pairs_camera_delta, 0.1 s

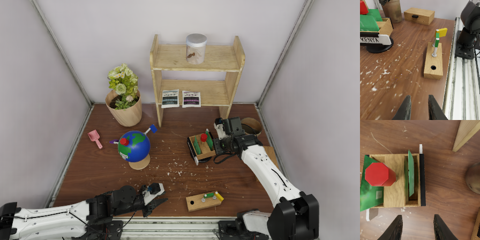R 185 115 842, -13 15 98, 97 -20 16, 41. L -67 313 732, 85 4 53, 34 73 -60, 25. Camera 883, 0 -64 -77

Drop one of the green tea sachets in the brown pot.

R: position x=-4 y=-6 z=+12 rotation rx=+1.6 ry=-1.4 rz=-0.9 grip=-1 | L: position x=+0 y=+0 z=+0 grip=+1
